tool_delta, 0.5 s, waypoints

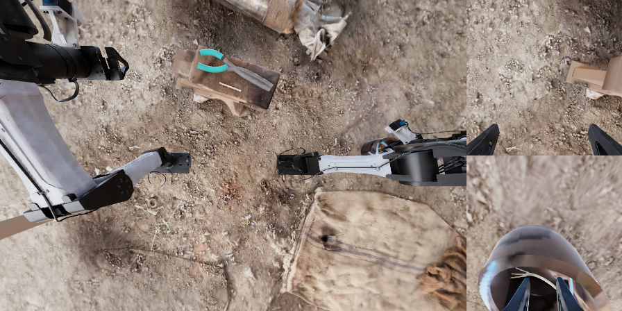R 669 651 13, -1 100 -1, 89 1 46, 30. L -338 414 231, 0 89 45, 100 0 0, 94. Camera 718, 0 100 -3, 100 0 0

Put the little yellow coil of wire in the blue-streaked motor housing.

R531468431500500500499 L500500500500500500501
